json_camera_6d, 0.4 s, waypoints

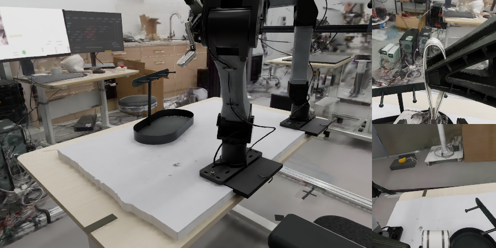R 14 -304 821, -53 50 -68, -78 2 62, 15. L 47 -272 802, -79 -1 61, 58 -35 74, 40. Camera 327, 0 -94 -34
{"right": {"position": [0.014, -0.304, 0.821], "rotation": [-0.320, -0.868, -0.380, -0.782, 0.015, 0.623], "gripper": 0.015}, "left": {"position": [0.047, -0.272, 0.802], "rotation": [-0.209, -0.937, -0.281, 0.576, -0.350, 0.739], "gripper": 0.040}}

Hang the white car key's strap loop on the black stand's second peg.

{"right": {"position": [0.014, -0.304, 0.821], "rotation": [-0.320, -0.868, -0.380, -0.783, 0.015, 0.622], "gripper": 0.001}, "left": {"position": [0.032, -0.265, 0.817], "rotation": [-0.199, -0.956, -0.213, 0.598, -0.291, 0.747], "gripper": 0.040}}
